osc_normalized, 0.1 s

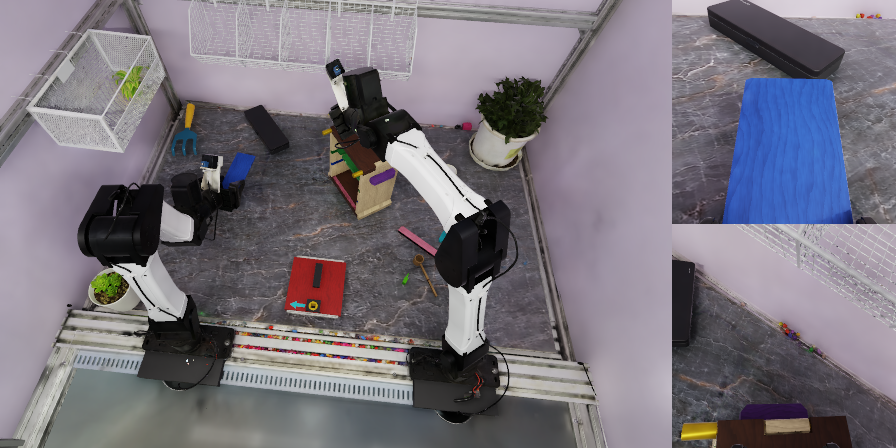R 496 -7 293, 81 28 -52, 47 -83 29, 31. L 415 296 68, 89 -23 -38, -21 -97 11, 57. Camera -160 -30 888, 50 3 -87, 10 -100 2

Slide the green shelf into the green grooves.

[-0.009, 0.032, 0.008, 0.072, -0.002, -0.003, 0.28, -0.034, -0.054, 0.049, -0.012, -0.044, -0.042, 0.63]
